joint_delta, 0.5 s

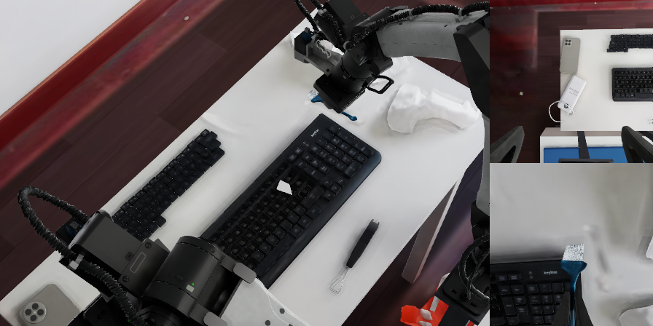R joints -12 106 67 -35 -4 -8, 381 -301 83, 29 0 -96, -6 -100 -2, 5. L joints 12 77 99 -83 5 12, 279 276 356, 47 1 -88, -1 -100 -2, 94. Camera -56 451 1204, 35 -41 -84, -76 -65 0

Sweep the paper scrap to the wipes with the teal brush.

R615526592273535622495
